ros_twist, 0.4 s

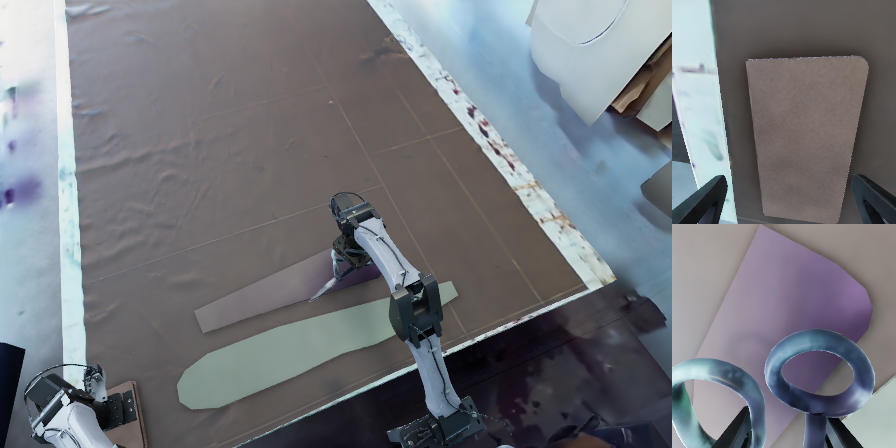R 473 -186 76, 3 0 -100, -92 -40 -3, 48. L 307 504 63, 5 17 -98, 5 -98 -17, 91. Camera 68 22 1063, 47 -18 -86, -36 -93 0

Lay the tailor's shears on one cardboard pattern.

right_twist: {linear: {x: 0.017, y: 0.048, z: -0.051}, angular: {x: -0.02, y: 0.07, z: -0.22}}
right_gripper: {position: 0.041}
left_twist: {linear: {x: 0.000, y: 0.000, z: 0.000}, angular: {x: 0.00, y: 0.01, z: -0.01}}
left_gripper: {position: 0.092}
